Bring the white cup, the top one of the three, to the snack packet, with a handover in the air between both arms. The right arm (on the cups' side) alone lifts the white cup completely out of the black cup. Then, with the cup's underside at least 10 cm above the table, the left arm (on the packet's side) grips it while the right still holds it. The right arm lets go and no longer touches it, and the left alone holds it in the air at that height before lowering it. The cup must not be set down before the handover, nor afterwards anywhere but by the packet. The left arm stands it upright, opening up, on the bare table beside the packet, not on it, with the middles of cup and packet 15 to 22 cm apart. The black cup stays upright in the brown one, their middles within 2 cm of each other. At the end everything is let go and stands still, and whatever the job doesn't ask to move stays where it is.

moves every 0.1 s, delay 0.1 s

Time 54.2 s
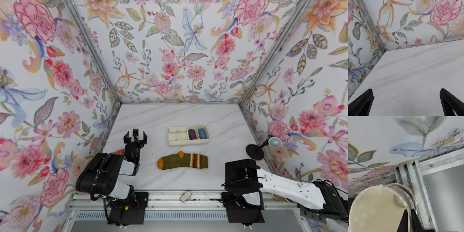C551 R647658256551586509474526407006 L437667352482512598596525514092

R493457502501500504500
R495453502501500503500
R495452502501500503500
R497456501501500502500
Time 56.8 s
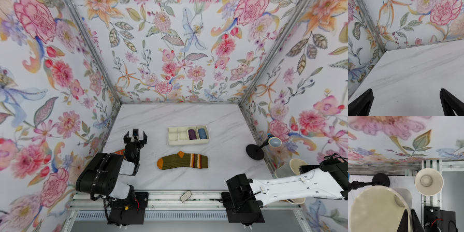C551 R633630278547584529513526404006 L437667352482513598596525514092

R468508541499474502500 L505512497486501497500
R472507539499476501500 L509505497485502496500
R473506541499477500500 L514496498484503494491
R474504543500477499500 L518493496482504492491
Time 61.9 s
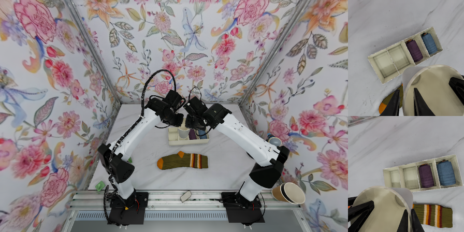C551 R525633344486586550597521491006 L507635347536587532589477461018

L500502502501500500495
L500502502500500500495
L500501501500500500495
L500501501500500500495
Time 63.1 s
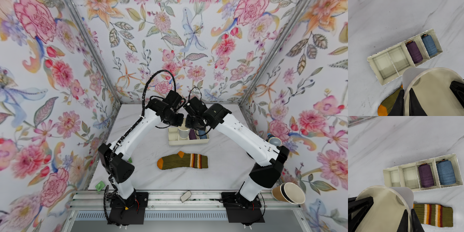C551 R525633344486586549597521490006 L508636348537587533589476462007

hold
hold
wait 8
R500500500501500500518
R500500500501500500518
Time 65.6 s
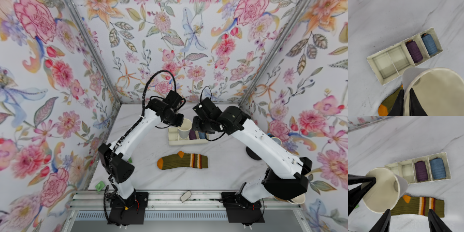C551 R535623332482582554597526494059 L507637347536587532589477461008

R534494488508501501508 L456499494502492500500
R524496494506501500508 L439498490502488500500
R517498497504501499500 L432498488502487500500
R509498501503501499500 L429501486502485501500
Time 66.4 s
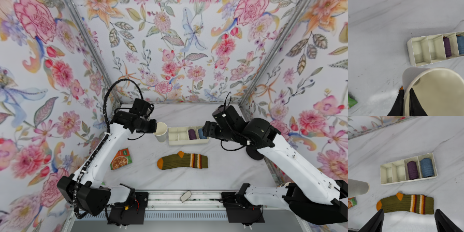C551 R545621327480578559596528495070 L466638337524587543597476494008

R503499504 L447509487500485502500
R502499503 L463510489499490502500
R502500502 L474510492498494502500
L486507496499498502500
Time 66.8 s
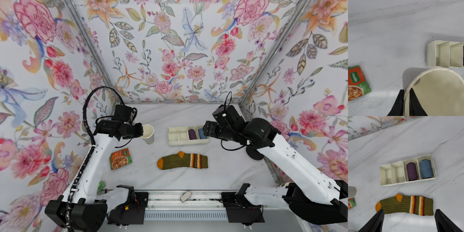C551 R545621328481578560596527495070 L452640333516587547597476510008

L493505498
L497504499
L498502499
L498502499
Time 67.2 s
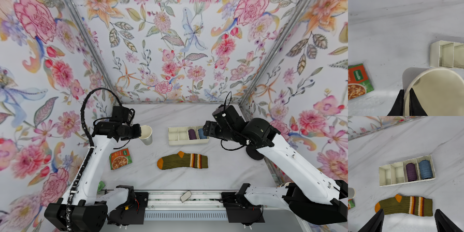C551 R546621328482578560596527495070 L450640333516587547597477511008

L498503499
L498503499
L498502500
hold
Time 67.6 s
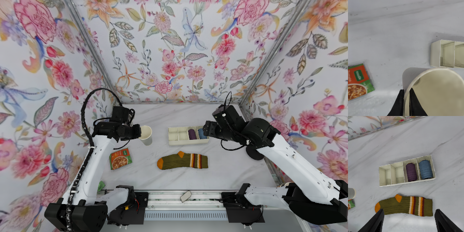C551 R546621328482578560596527495070 L450641333515587547597478509008

hold
hold
hold
L498504504502500500500
L496509507504501500500
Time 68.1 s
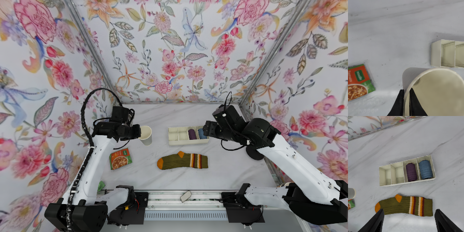C551 R546621328481577560596527495070 L450641333515587547597478509008

L491522507505501500500
L488531507506501500500
L489538505506501500500
L492540505505501500500
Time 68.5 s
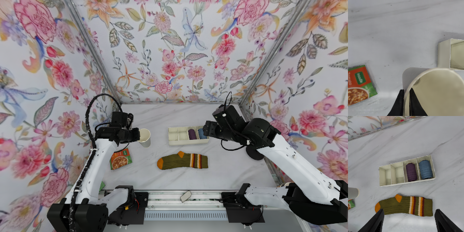C551 R546621328481577560596527495070 L445653332514587547597479511008

L498533506505501499500
L500527506504501499500
L501518506504501499500
L501514505503501499500
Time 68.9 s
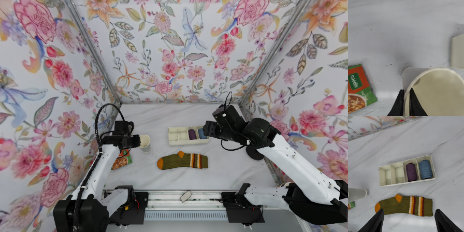C551 R546621328481577560596527495070 L444665331514587547597479510008

L502510504
L502508502
L502507501
L502506500500500499500
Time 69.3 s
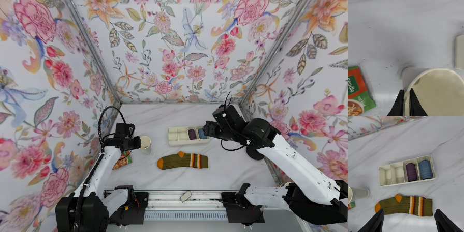C551 R546621328481577560596527495070 L444669331514587547597478510008

L502502501
L502502500
L502502500
L502502500
L502502500
L502502500
L502502500
L502502500
L501502500
L501502500
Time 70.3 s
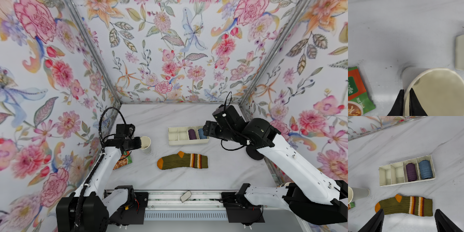C551 R546621328481577560596527495070 L444669332515586548597478510008

L501502499
L501502499
hold
L500502499500500500517
L500502499500500500517
L500501499500500500511
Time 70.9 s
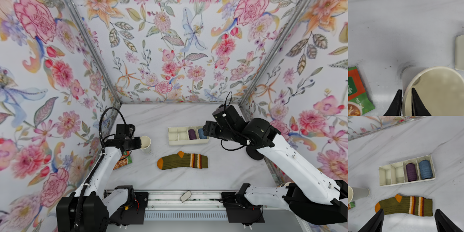C551 R546621328481577560596527495070 L445670331515587547597478510023

L500498501
L500497502
L499497502
L499495495498500500500
L499493487496501500500
L499477480495501500518
L497461476495501500518
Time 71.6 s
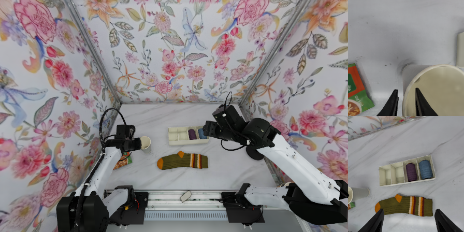C551 R546621328481577560596527495070 L445670329516588544597478511032

L496444482499501500530
L496440486500501501521
L497453490500501501519
L498465494501501501509
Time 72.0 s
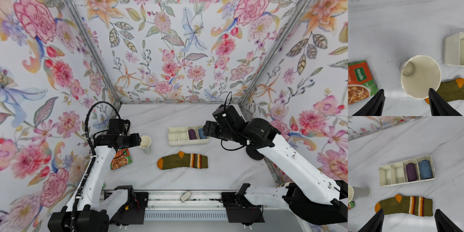C551 R546621328481577560596527495070 L444653329515586548597477510063

L498483493499501501505
L498493493
L498497494
L498497496
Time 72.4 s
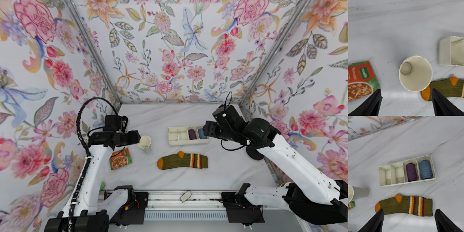C551 R546621328481577560596527495070 L444647328515586549597477510069

L498497497
L498496498
L499496498
L500497499
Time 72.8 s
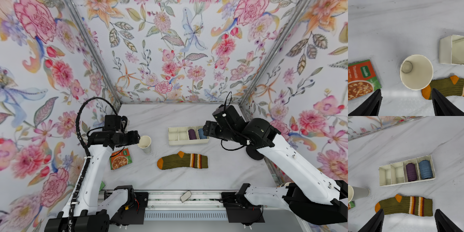C551 R546621328481577560596527495070 L443646327515586548597478510069

L500500499
hold
hold
hold
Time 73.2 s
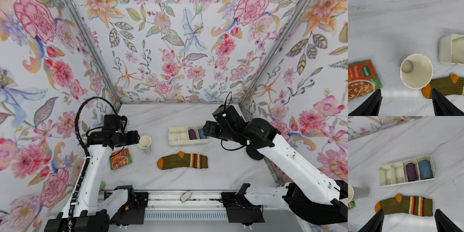C551 R546621328481577560596527495070 L443646327515587548597478509069

hold
hold
hold
hold
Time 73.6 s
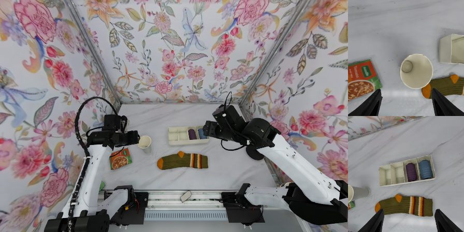C551 R546621328481577560596527495070 L443646327515587548597478509069

hold
hold
hold
hold
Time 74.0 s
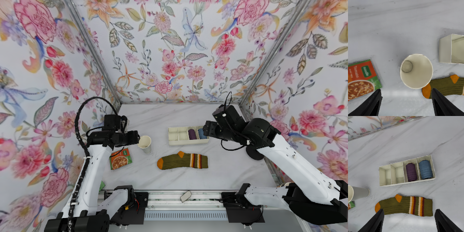C551 R546621328481577560596527495070 L443646327515587548597478509069

hold
hold
hold
hold
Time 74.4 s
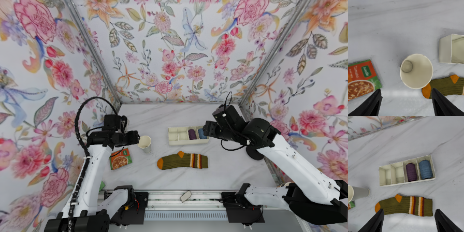C551 R546621328481577560596527495070 L443646327515587548597478509069

done
